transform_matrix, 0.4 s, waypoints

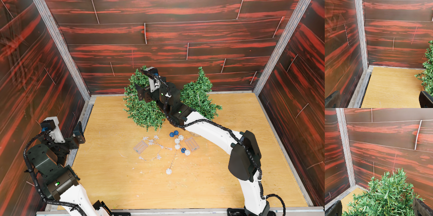R 471 130 372, 84 54 4, 54 -84 0, 90. L 265 421 341, 99 12 -3, 12 -99 -1, 90. Camera -122 47 879, 65 1 -76, -1 -100 -3
right matrix: -0.031 0.543 0.839 0.471 -0.017 -0.840 0.542 0.130 0.999 0.003 0.036 0.372; gripper: 0.090
left matrix: 0.035 0.123 0.992 0.265 -0.006 -0.992 0.124 0.421 0.999 -0.010 -0.034 0.341; gripper: 0.090

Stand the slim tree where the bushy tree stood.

right matrix: 0.024 0.295 0.955 0.361 0.018 -0.956 0.294 0.013 1.000 0.010 -0.028 0.408; gripper: 0.091
left matrix: 0.036 0.123 0.992 0.265 -0.005 -0.992 0.123 0.421 0.999 -0.009 -0.035 0.341; gripper: 0.091
